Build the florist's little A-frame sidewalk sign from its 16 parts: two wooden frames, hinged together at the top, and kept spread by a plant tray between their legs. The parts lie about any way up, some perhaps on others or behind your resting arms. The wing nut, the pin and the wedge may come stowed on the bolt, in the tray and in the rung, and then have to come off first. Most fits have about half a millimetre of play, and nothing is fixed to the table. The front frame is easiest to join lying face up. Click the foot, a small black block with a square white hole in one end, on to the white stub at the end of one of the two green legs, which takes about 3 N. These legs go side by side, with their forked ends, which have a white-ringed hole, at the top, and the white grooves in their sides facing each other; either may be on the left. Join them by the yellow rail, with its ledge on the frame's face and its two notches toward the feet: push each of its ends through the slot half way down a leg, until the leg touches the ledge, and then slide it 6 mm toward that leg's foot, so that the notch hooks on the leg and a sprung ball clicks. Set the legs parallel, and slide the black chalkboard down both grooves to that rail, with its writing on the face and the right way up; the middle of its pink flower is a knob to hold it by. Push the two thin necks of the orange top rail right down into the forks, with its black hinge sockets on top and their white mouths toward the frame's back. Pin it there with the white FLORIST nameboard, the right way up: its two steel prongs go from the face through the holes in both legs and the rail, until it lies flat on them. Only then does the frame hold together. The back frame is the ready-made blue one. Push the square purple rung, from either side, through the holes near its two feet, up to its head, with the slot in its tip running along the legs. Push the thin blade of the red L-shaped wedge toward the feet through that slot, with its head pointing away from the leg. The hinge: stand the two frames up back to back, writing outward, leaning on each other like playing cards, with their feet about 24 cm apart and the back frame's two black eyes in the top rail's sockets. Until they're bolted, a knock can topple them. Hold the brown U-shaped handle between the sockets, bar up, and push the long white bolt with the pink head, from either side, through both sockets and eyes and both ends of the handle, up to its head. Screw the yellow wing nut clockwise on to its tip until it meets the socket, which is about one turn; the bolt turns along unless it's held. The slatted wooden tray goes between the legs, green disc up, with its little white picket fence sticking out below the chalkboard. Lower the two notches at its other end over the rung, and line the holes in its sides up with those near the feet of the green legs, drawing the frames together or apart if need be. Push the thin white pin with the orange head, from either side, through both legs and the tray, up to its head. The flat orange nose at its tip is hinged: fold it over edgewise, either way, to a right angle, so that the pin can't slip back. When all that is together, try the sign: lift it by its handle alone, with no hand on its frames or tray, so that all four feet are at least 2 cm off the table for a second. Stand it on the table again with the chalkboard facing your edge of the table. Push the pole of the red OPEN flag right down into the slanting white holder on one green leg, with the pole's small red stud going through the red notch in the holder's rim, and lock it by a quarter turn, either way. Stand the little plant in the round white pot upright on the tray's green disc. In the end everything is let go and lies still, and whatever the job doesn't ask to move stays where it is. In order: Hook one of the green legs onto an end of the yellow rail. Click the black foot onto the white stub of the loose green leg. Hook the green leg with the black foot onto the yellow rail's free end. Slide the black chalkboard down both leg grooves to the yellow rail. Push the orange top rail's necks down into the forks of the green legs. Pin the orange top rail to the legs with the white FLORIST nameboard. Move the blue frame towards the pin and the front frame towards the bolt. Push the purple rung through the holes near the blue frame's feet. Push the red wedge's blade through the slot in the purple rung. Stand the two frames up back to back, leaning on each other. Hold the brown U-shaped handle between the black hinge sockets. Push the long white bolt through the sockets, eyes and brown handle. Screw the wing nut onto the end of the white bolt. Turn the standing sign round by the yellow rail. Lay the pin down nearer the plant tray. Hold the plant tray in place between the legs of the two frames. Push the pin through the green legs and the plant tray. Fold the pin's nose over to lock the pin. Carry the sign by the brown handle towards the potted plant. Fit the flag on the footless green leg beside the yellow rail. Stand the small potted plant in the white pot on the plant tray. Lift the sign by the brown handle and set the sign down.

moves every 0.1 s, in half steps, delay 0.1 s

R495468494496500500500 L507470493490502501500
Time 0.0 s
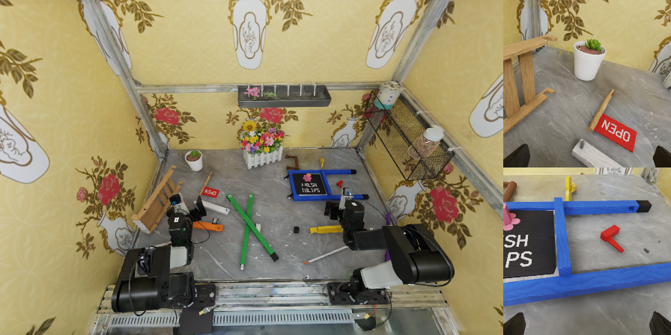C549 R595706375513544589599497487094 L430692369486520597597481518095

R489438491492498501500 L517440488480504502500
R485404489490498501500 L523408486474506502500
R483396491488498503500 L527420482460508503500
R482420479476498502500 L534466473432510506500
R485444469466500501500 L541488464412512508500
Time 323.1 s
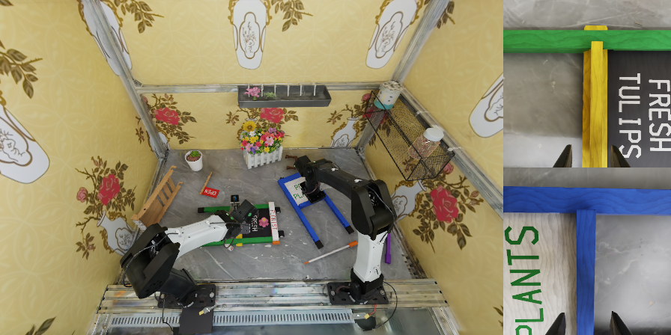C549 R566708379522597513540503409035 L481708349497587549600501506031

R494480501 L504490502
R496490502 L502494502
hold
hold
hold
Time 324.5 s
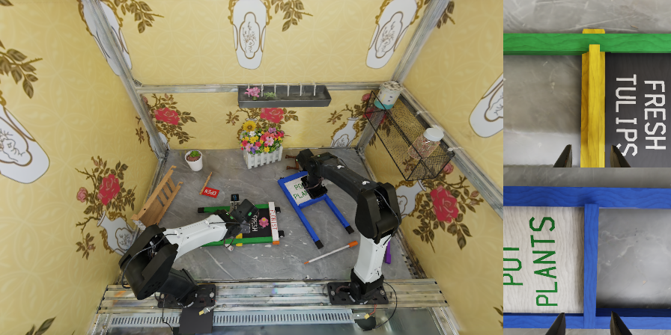C549 R565697378516598513541506409035 L482707350497587549600500506031

R537512370449488561500
R525520345443486579500
R498508342453488600500
R475488352468492613500
R457466377490498617500
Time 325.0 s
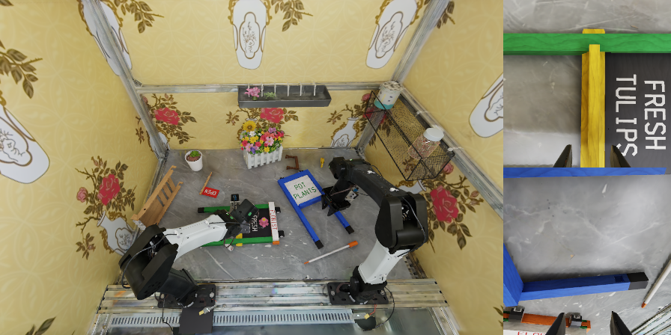C549 R575699355476596485538496408035 L482707350497587549600500506031

R449450400506506616500
R464456437528504592500
R485470461542502569500
R527498490563490529500
R563526507580482499500
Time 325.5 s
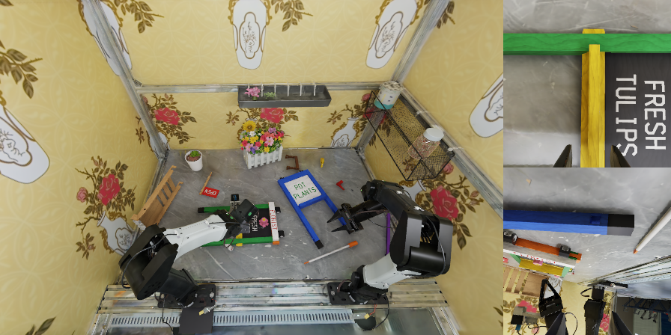C549 R574694339429570495528522406035 L482707350497587549600500506031

R598548514589474466500
R620562514592470446500
R637566506584464424500
R651566501575464411500
R648558493558462407500
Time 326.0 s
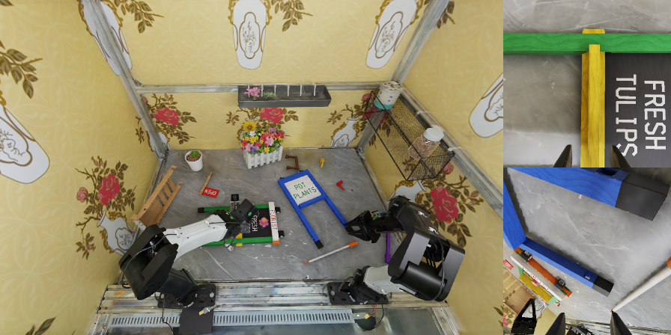C549 R592701340442578525540554426035 L482707350497587549600500506031

R643550486546464406500
R648542473531466399500
R655536458523468394500
R652526449511470395500
R646518445501472400500
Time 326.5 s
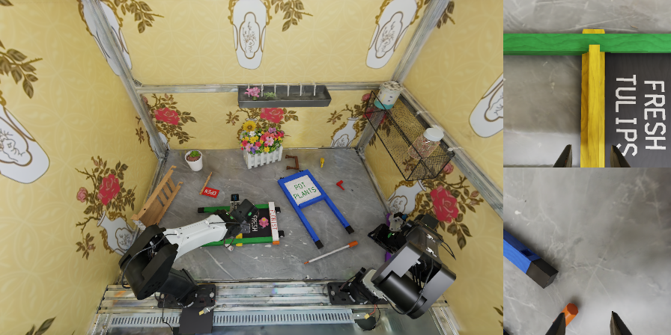C549 R619709334485589544576538448035 L482707350497587549600500506031

R599512465496476428500
R559506487496482454500
R528504502498486474500
R514504503501490486500
R506508503501492490500
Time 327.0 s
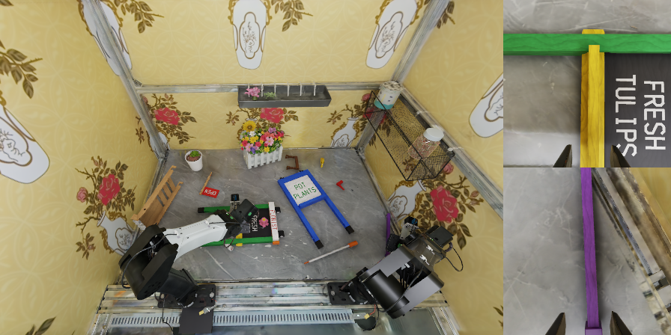C549 R636710327518588544589504456035 L482707350497587550600500506031

R504508502501494494500
R502506502
R504502502
hold
hold
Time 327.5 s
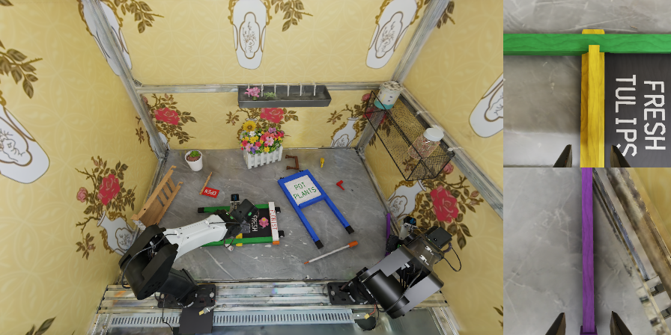C549 R637711327519587545591501459035 L482707350497587550600500506031

hold
R496502500
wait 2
R501516508
R505528516
R505528514
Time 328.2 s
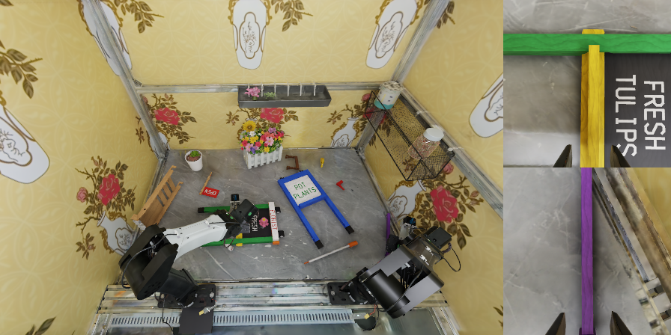C549 R637712327519587545591501459035 L482707350497587550600500506031

R510524517
R514518519
R514520519
R511520515
R513514513
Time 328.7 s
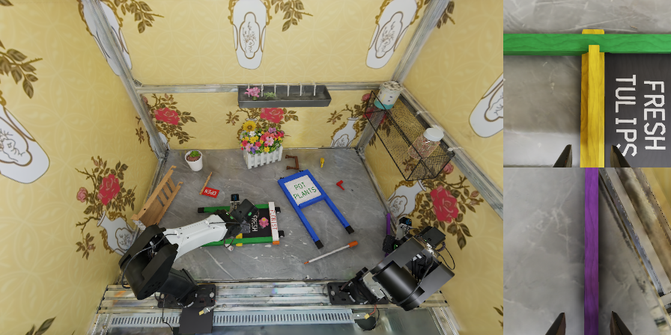C549 R638718330517588545592503460035 L482707350497587550600500506031

R513512511
R511514511
R509516509
R509516507
R508510505
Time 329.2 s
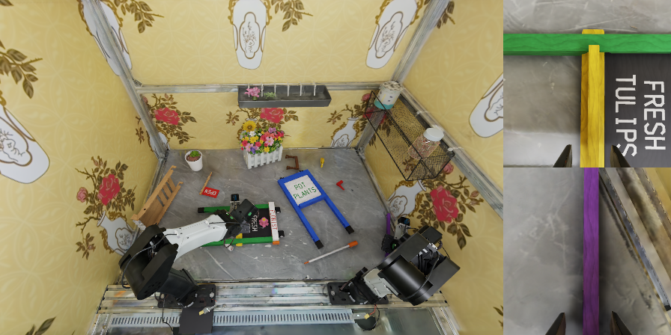C549 R639721332518587546592502460035 L482707350497587550600500506031

R506504503
R504502502
hold
hold
hold
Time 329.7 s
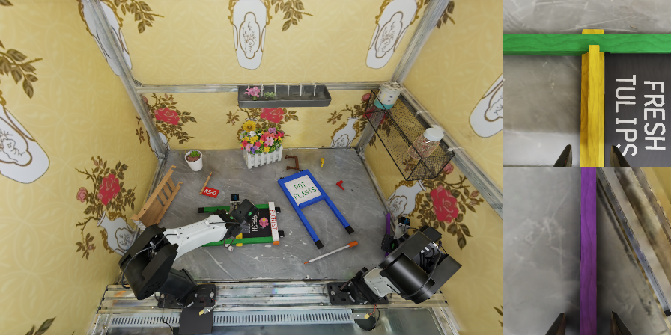C549 R639721332519587546591502460035 L482707350497587550600500506031

R502502500498500500465
R502502500498500500465
R502502500498500500486
R500502498498500502490
R500502498498500500490
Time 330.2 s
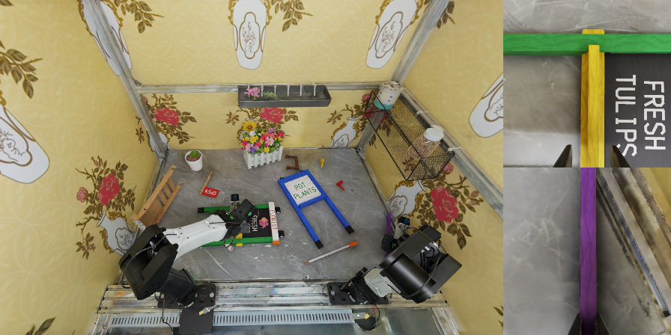C549 R640722332519587545591501459010 L482707350497587550600500506031

R500502500498500500490
R498480498
R498456498
R498440498
R502428502
R500448502
R496470498
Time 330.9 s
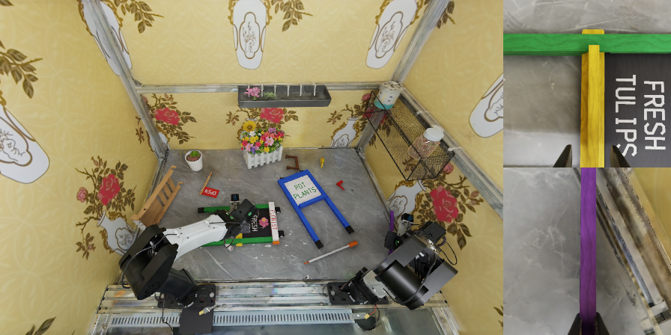C549 R640715333520587545591500459010 L482707350497587550600500506031

R494488497
R498488500
R502484504
R504482504
R505482506
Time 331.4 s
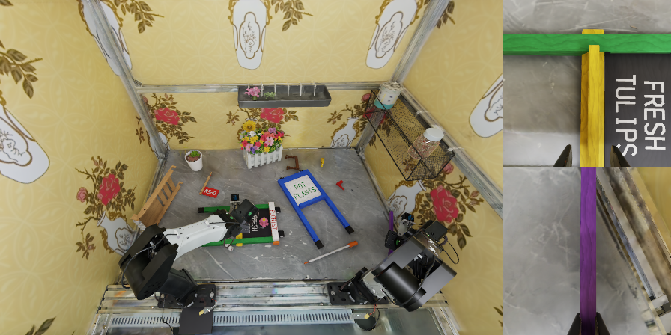C549 R639714332518588543591502459011 L482707350497587550600500506031

R506484505
R504492504
hold
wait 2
R470476525523506514490 L502478496
R442454547544512524490 L501456492
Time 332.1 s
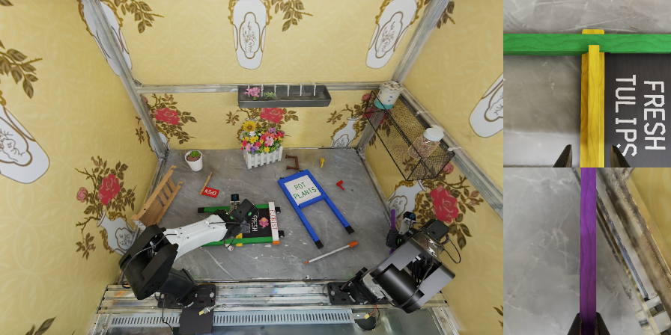C549 R640712332519587545591501458011 L482707350497587549600500506031

R413434562562514539490 L516438499499498492500
R393436564567514550490 L531428505501496484500
R374438557566508569490 L556446517500494472500
R362432556567504578490 L575466526497492464500
R363424564562496587490 L604476543496492450500
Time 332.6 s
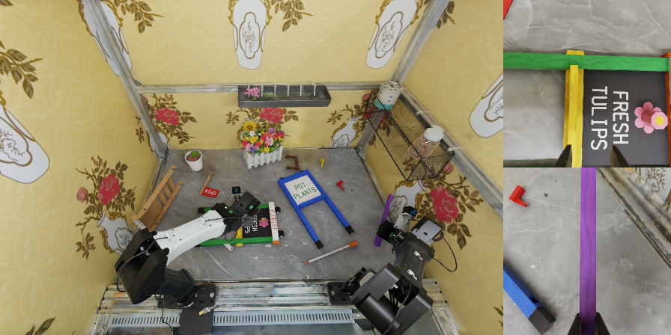C549 R624698343508568572584534458011 L487695352505585552599490507031

R366418572556488589490 L632480561496490436500
R382422578542482587490 L651472573500492426500
R398426577531480580490 L661460578501492418500
R396422575523476578490 L666446582501496414500
R388416572519472579490 L668436584500498412500
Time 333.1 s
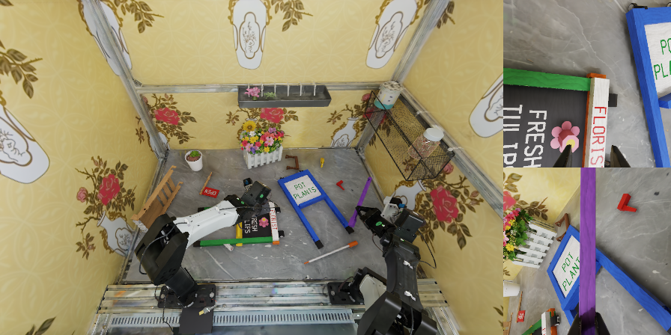C549 R600684356473541587558579481011 L510693363532579552589456512031

R385412560517468575490 L666426582500504408500
R388410546512466569490 L662420580500508406500
R392410531510466565490 L649416573498512408500
R389412522505462562490 L638412566498518410500
R425428513508474543490 L637402556500528406505
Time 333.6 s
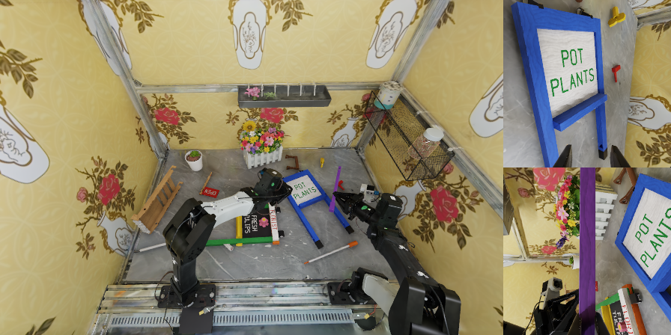C549 R578675365443523579523597488011 L537686376564558550561422513031

R462446507510486525490 L639396550499538400505
R493458507513498511490 L625398533501548400500
R501470506512500505490 L606402519504554403500
R503480506510500501490 L562420501506542431500
R502484504510500499490 L529432491508530455500
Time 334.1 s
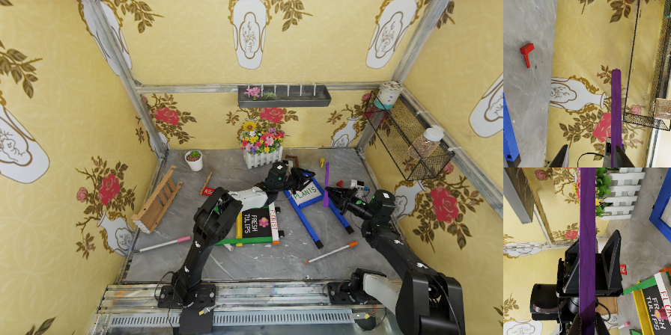C549 R569668366432511572505599489010 L563675387594513532510401510035

R502488504508500499490 L505444490508518473500
R502492504506500499490 L500454496508510481500
R500496502 L498472502507506487500
L497482506505504492500
L497488506503502494500
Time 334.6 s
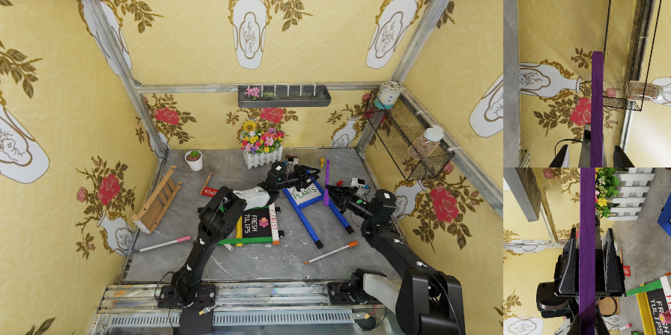C549 R568666367431508572505600493011 L566669385597500524497400509035

L499500506
L500510502
L502514502
L502510500
L502504500
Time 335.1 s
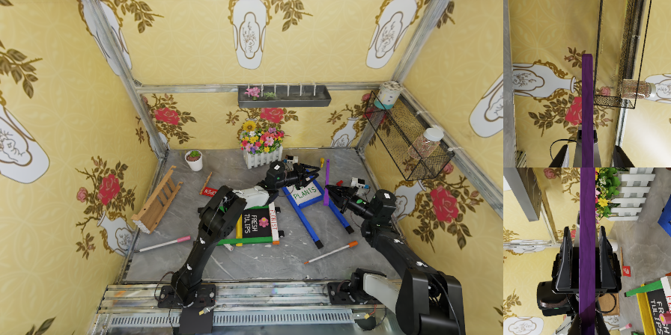C549 R568666367431508572505600494011 L566667386597496523494400507035

hold
hold
L516502505
L531502507
L531504505
L530512501497498506500
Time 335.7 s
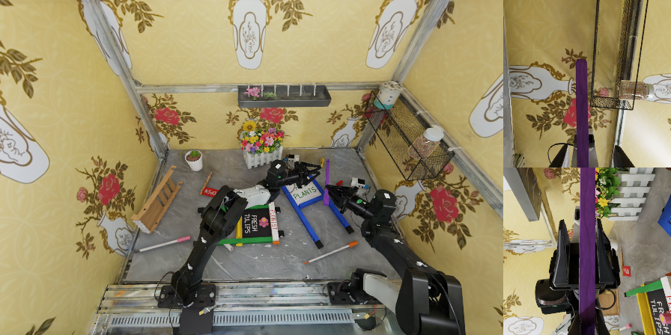C549 R568666367431508572505600494011 L567666387597494523493400505035

L532516499495498506500
L534514499495498506500
L530514499496498504500
L526518500497498506500
L524516502497498506500
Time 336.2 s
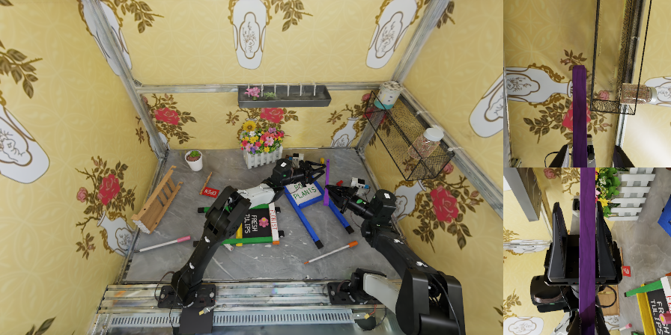C549 R568666367431508572505600494011 L572665388597495523493400506035

L524514502496498504500
L522512500
L518514496
L512516495496500504500
L510514495
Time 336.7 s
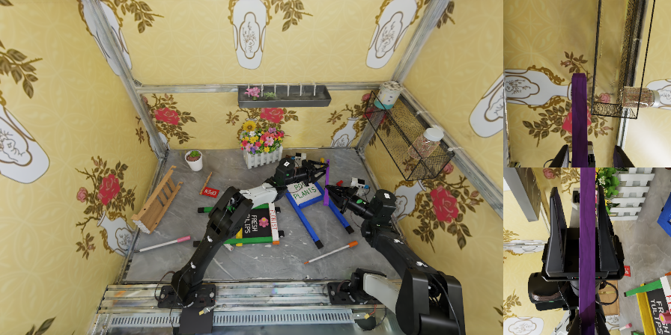C549 R568666367431508572505600493011 L575666389597495524493400506035

L508512495
L508510497
L506508495
L504504498
hold
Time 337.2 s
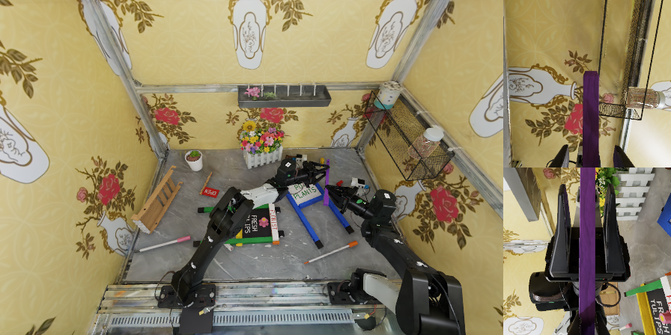C549 R568666367431508572505600493011 L576667389597497523495400508035

hold
hold
L498498502502500500464
L498500502502500500464
L498498500502500500485
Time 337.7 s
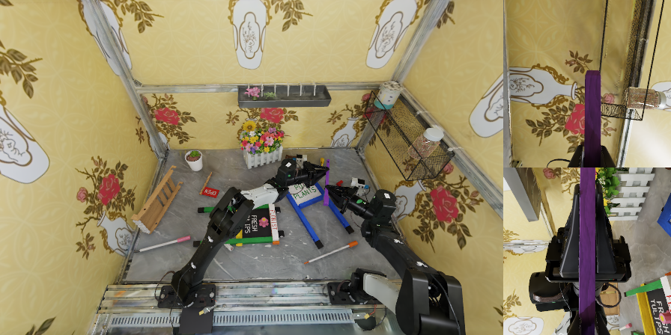C549 R568666367431508572505600493011 L576668388597497524495400508012

L500500500500500500490
L500500500500500500490
L500500500500500500490
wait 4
R500500500500500500522
R500500500500500500522
R500500500500500500518
hold
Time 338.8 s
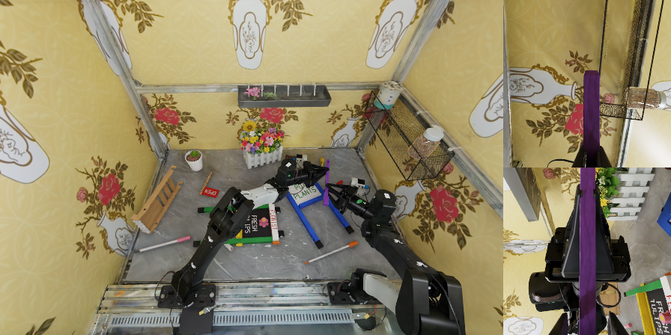C549 R568666367431508572505600493031 L576668388597497524495400508010

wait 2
R511500489
R520498480
R524500474
R516508473
R508516475492494501500
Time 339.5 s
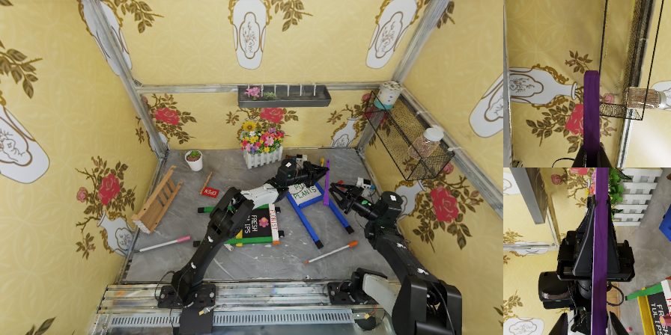C549 R572663365433506574505600497031 L576668388597497524495400508010

R506518477492494501500
R506518477492494501500
R506516479492494501500
R506516479492494501500
R504514482492494503500
